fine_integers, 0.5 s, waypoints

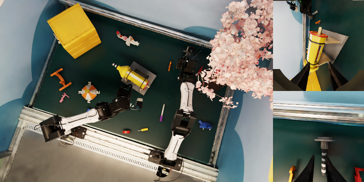R 626 -239 57, 69 10 -72, 12 -99 -3, 27. L 331 19 152, 80 -24 -55, -58 -9 -81, 50. Camera 173 -67 1404, 12 4 -99, 30 -95 0
62632,-23908,5664,-28492,-1515,-11433,2683,33091,1939,15232,-16784,17374,-11338,4996

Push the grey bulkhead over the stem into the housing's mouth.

63445,-24989,6033,-28613,-991,-12031,2804,33117,1868,15276,-16798,17348,-11393,4968
